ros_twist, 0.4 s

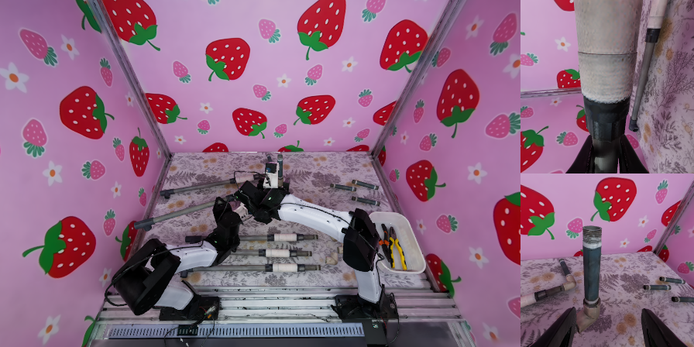R 378 -19 244, 88 -40 -24, -36 -91 18, 63. L 339 217 157, 93 35 -16, -15 -3 -99, 22. Camera -133 45 894, 64 1 -77, -1 -100 -2

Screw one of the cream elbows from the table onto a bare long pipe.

right_twist: {linear: {x: -0.066, y: -0.104, z: 0.022}, angular: {x: 0.11, y: 0.31, z: 0.34}}
right_gripper: {position: 0.064}
left_twist: {linear: {x: 0.053, y: -0.013, z: -0.027}, angular: {x: -0.14, y: 0.48, z: -0.04}}
left_gripper: {position: 0.000}
